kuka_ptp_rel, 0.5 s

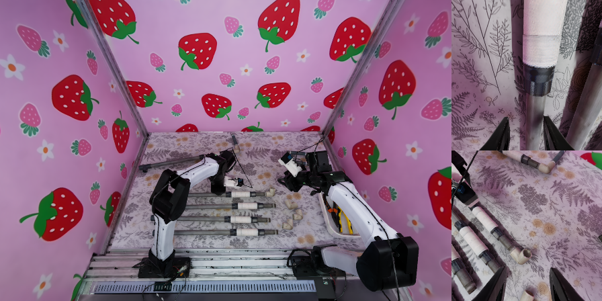R joints 7 70 55 -40 -25 -30, 309 -196 175, 49 49 -72, 70 -71 -1, 48. L joints -34 116 87 -59 -2 55, 323 93 41, 3 2 -100, -100 -1 -3, 36. Camera -133 45 894, 64 1 -77, -1 -100 -2

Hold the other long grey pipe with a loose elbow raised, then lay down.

R: GRIP(47.5)
L: PTP_REL {A1 -0.01, A2 0.24, A3 0.53, A4 -0.28, A5 0.06, A6 0.03}
L: GRIP(36.2)
